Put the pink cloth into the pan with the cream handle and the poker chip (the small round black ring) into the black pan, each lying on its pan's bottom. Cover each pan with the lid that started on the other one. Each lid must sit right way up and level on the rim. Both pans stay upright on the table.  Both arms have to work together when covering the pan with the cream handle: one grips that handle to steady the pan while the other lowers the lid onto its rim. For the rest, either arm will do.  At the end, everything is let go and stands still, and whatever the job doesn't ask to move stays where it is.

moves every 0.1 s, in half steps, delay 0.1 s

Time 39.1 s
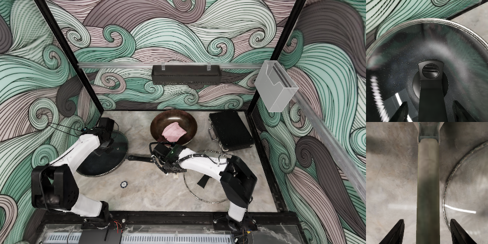C550 R491701340498596530600499509059 L386690364448580529547499588054

hold
hold
R500500500500500500460 L500498500500500500460
R500500500500500500460 L500498500500500500460
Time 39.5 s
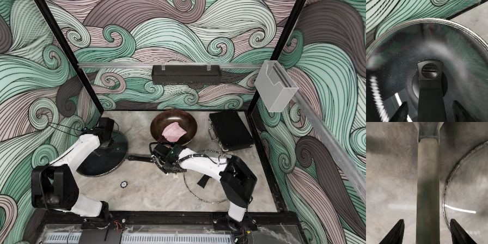C550 R491701339498596530600499509041 L386690364448580529547499588035

R500500500500500500460 L500498500500500500465
R500500500500500500474 L499498498498500501470
R500500500500500500475 L499500498498500501470
R500500500500500500474 L499498498498500501470
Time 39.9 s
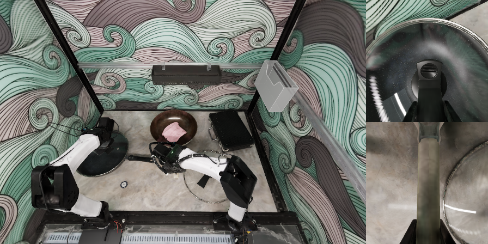C550 R490701339498596529600499509026 L386689364448580529547499588031

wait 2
L494486502502500506490
L491474506506500510490
L488460507508500514490
L486448508509500516490
L484442509509500518490
L484436509509500516490
L486434508508498514490
L487430510510498513490
L489424520517496510490
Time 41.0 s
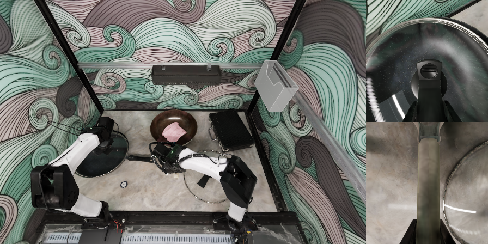C550 R490701339498596529600499509026 L387689361448582523549506587031

L486424525522496511490
L490426528522496506490
L493428526520496503490
L492432529521496504490
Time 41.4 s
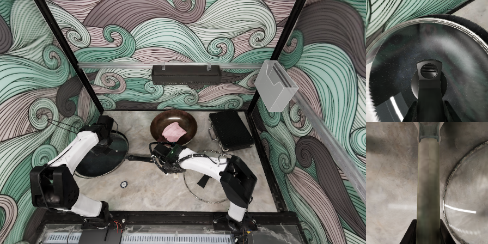C550 R490701339498596529600499509026 L388686360451585521550507587031

L490436528525494507490
L485442528523494510490
L483444528524494512490
L482442531527494513490
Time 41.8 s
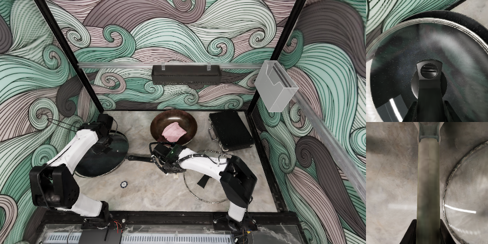C550 R490701339498596529600499509026 L389686359453586520550508586031

L481440533529494512490
L482442531527494513490
L482450525524494512490
L482462514518494512490
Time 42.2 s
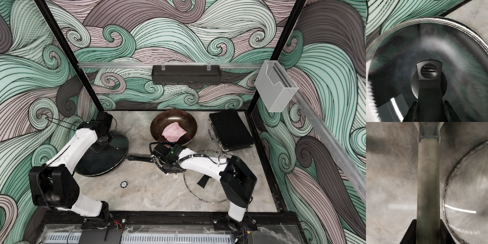C550 R490701339498596529600499509026 L388682363452584525549502587031

L484474504511496511490
L489484500505498507490
L494492500
hold
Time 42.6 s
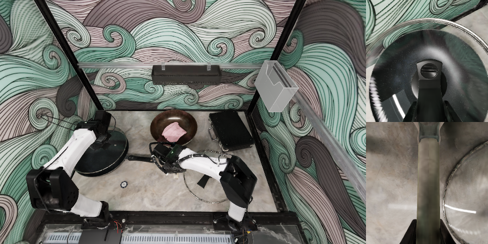C550 R490701339498596529600499509026 L386679363448581528548500588031

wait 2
L520496511500508500490
L541494520502516499490
L565492532503526501490
L585494539500534500490
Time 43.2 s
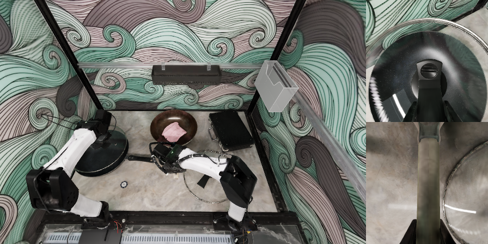C550 R490701339498596529600499509026 L389677365449580531551499586031

L585496541498534501490
L584498544497534499490
L585506546496536500490
L584514544492536501490
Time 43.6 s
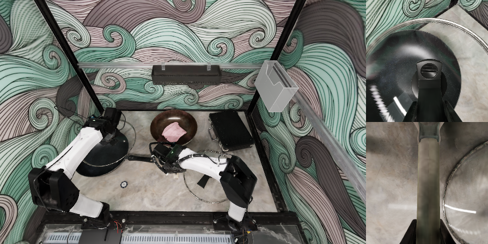C550 R490701339498596529600499509026 L402673371454578542565497576031

L591516545491538499490
L595512548493540499490
L595510548495538498490
L601512548496540495490
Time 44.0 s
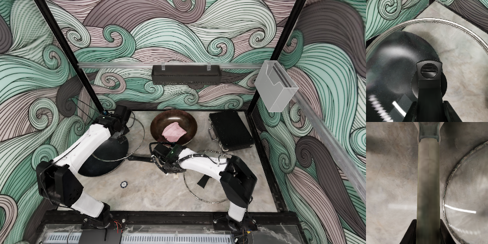C550 R490701339498596529600499509026 L414672376460578548577500564031

L606516548496542495490
L606518548495542493490
L608520549495544493490
L611520550495544493490
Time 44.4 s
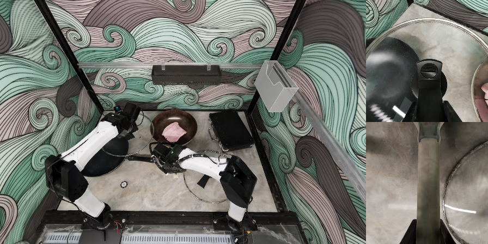C550 R490701339498596529600499509026 L426671382467577554587502550031

L608520549497542493490
L613522550497544493490
L615524551496544491490
L612524548498544490490
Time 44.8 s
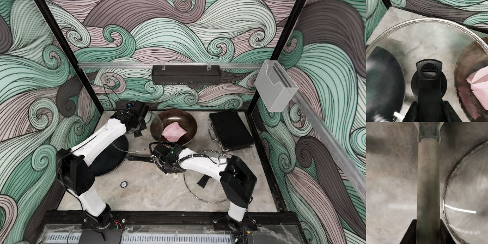C550 R490701339498596529600499509026 L438672388475578558594504534031

L615524551498544490490
L619524549500546489490
L618522547500544489490
L623522548501546487490
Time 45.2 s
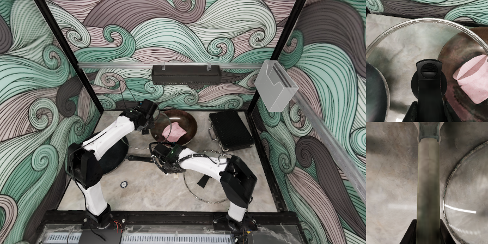C550 R490701339498596529600499509026 L449675394484578560598506519031

L627520548501548487490
L623518548501546487490
L622516546500546485490
L615514540500544485490
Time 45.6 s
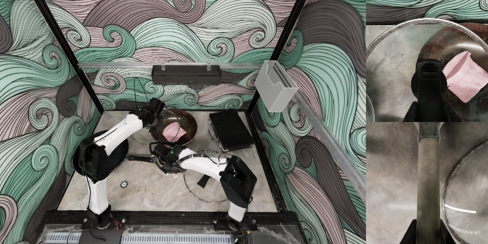C550 R490701339498596529600499509026 L461677400493579561600507503031

L608512534502540484490
L599512527502538484490
L588510521502532484490
L582506521501530482490
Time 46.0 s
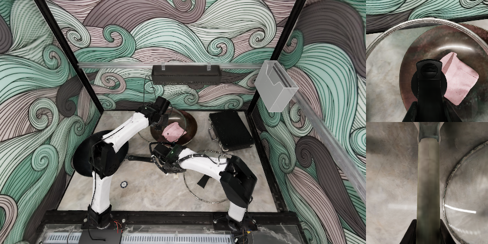C550 R490701339498596529600499509026 L469679403499579561599508491031

L577504521501526482490
L577502519501526482490
L575504515501526482490
L574506511500526483490
